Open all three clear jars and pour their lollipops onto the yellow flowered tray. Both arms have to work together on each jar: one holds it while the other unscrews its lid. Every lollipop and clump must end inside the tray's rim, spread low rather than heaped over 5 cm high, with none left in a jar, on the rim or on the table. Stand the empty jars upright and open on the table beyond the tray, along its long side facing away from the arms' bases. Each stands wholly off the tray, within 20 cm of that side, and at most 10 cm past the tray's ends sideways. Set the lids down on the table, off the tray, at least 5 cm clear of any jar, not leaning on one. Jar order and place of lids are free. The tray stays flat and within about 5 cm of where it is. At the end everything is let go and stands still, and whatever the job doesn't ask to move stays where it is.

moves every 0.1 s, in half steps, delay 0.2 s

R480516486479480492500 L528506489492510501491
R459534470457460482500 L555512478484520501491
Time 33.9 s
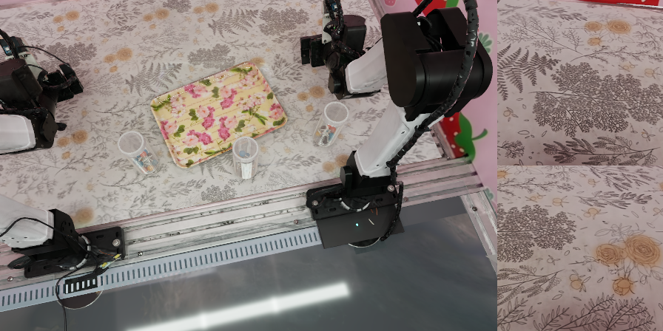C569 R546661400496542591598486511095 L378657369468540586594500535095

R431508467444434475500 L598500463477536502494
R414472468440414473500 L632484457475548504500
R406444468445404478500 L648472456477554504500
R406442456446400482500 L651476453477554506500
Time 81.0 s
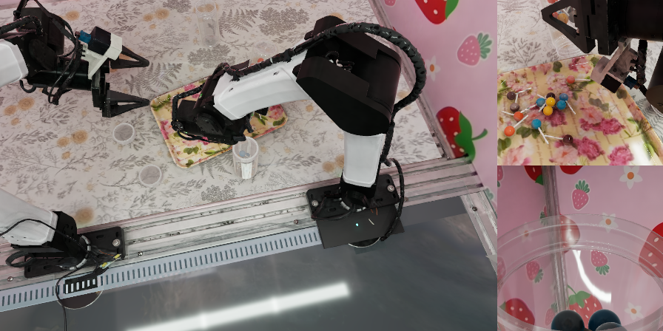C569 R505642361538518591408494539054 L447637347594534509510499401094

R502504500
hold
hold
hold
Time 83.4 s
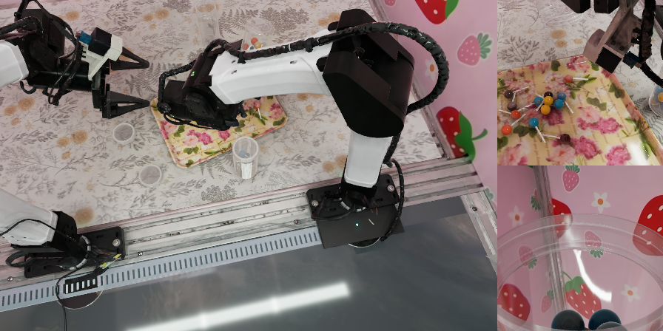C569 R505634362537517591408496539054 L447637346594534509510498401094

R480504507503502517490
R487504504502502511490
R489504502501502506490
R493504503
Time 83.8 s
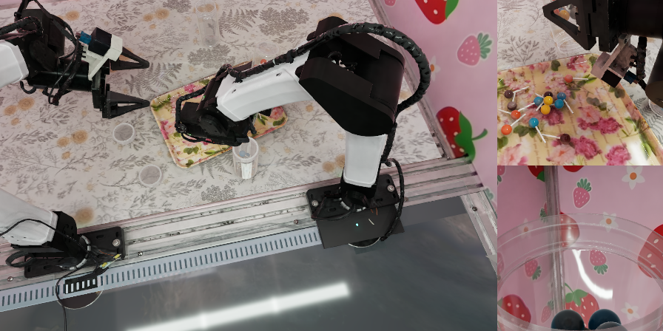C569 R507642361538518591408497539054 L447637346593534509510498401094

R498506500
R502504498
R502504498
hold
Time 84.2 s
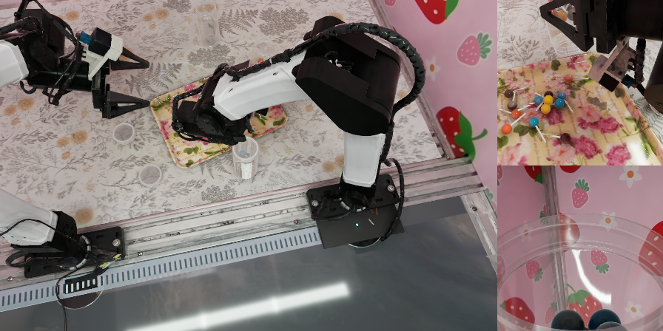C569 R505642361538518591408493539054 L447637346593535509510498401094

hold
hold
hold
hold
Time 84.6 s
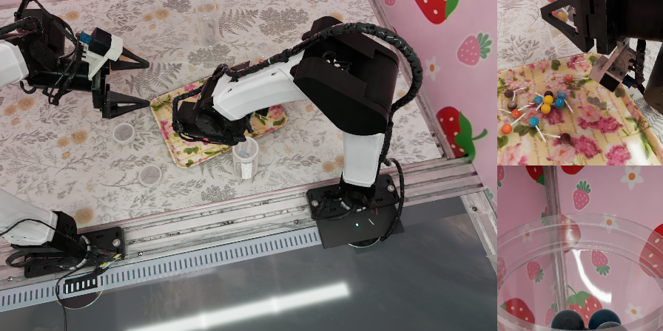C569 R506642361538518591408494540054 L447637346593535509510498401094

R501508492489510516490
R505518485476520532490
R491522480464534561490
R482526474457542578490
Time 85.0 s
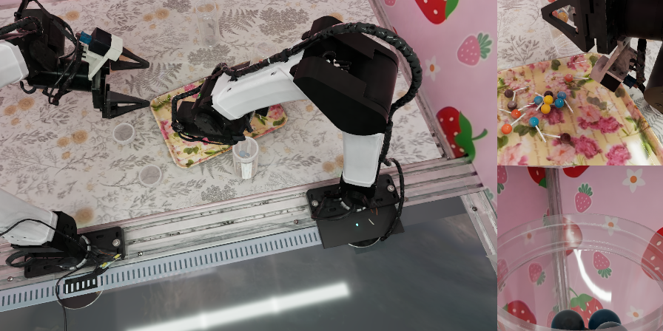C569 R505643361539522589409492542054 L447637346593535509510498401094

R475520473453546587490
R475516471453546589490
R473506473452544593490
R464498473453542599490
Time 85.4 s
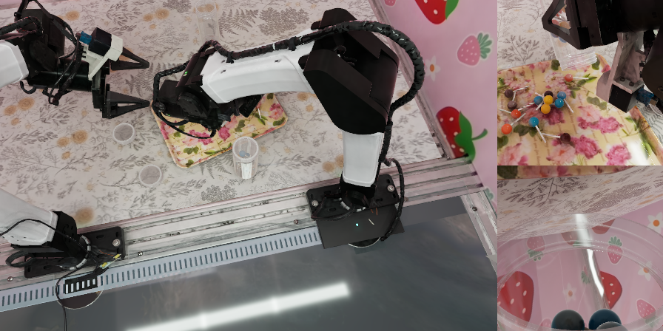C569 R501646359541552575425472560054 L447637346593535509510498401094

R452492475454538605490
R439490479457534610490
R428484483460528615490
R422482483462524617490
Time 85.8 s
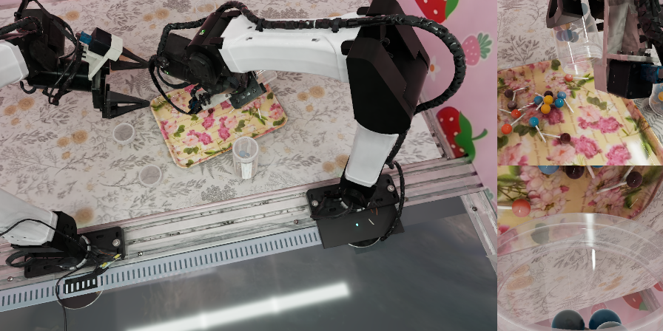C569 R498646356526582552456462581054 L447637346593535509510498401094

R422478483462516617490
R415470486464510619490
R411458488467504624490
R408444489470498627490
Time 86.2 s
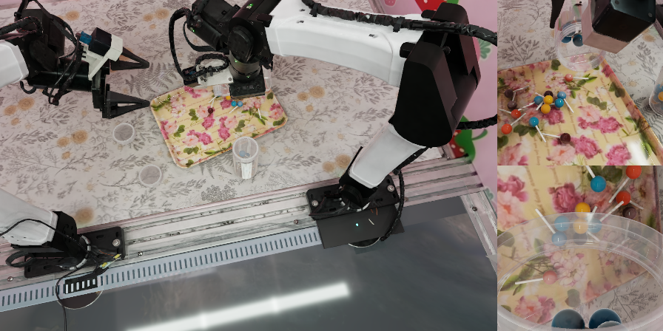C569 R494646353489594533489466593054 L447637346593535509510498401094

R410430490476486630490
R412418490482478633490
R421414489488470630490
R430412485495464627490
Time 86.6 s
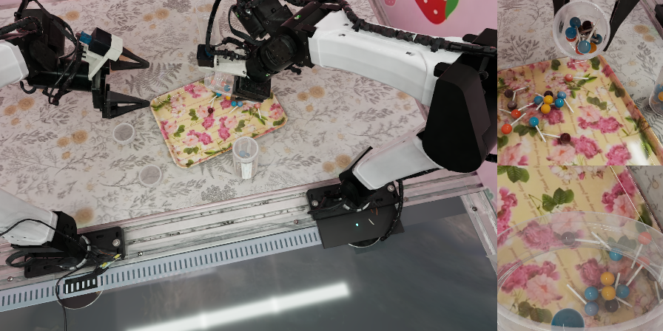C569 R489647350445582518509485598054 L447637346593535509510498401094

R449436489498472599490
R469462492499480571490
R476464498505484548490
R482460501510488534490
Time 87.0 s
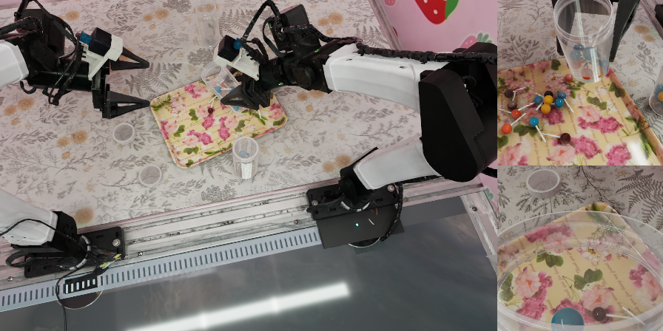C569 R483647348414551506508503600054 L447637346593535509510498401094

R485452503513490527490
R487456502514492521490
R491462502513494519490
R493466503513494517490
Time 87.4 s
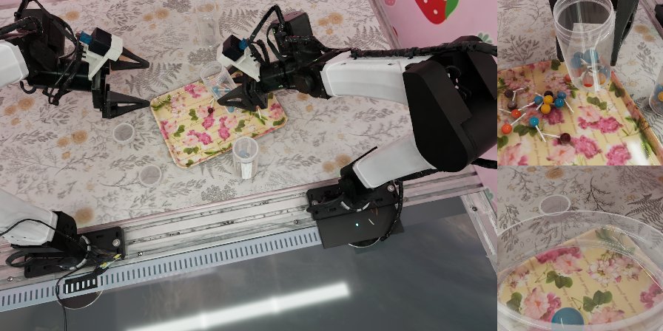C569 R482647348409542502505506600054 L447637346593535509510498401094

R493470503512494514490
R496476501510496512490
R496482501509498508490
R498488502507500505490
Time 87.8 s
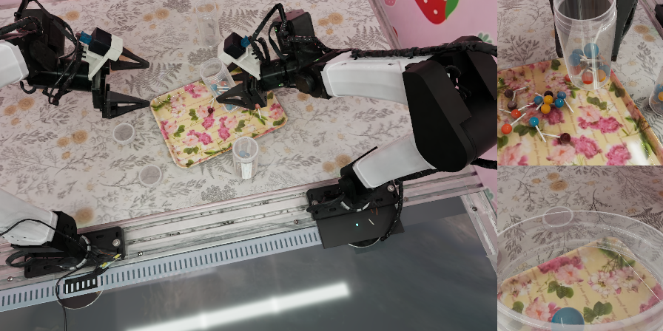C569 R481644348407537501503504600054 L447637346593535509510498401094

R499490504
R500494502
hold
hold
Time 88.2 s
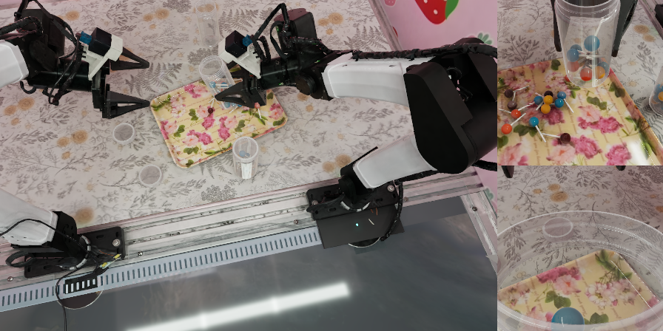C569 R480642348406534502502501600054 L447637346593535509510498401094

R502504500
R502504500
R502504500
R502504500
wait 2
R500498490478502498490
R499494482458504496490
R499484461428504493490
R496470446408502491490
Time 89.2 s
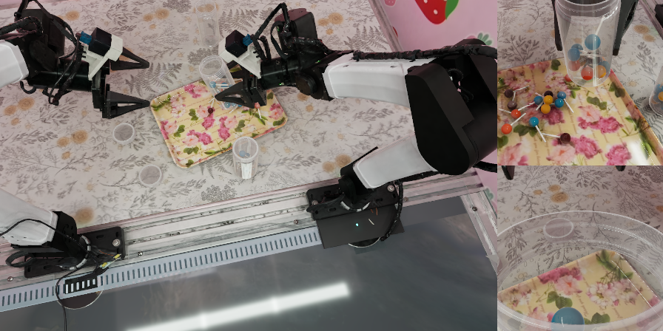C569 R481642348406534501503505600054 L447637346593535509510498401094

R492458433390500488490
R492456423377500481490
R494464413369504472490
R496466412364506465490
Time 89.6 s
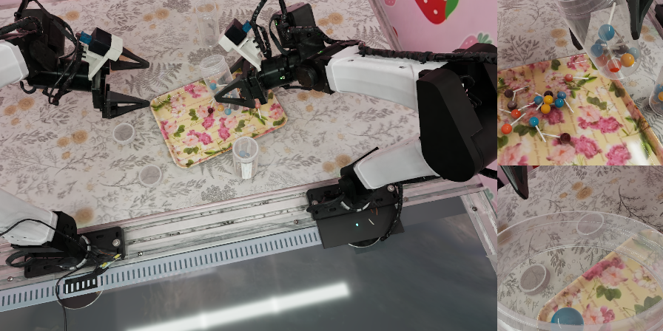C569 R481639342408537491509544590055 L447637346593535509510498401094

R500472421360514456490
R501472431358520451490
R501482449355534447490
R500494465352544442490
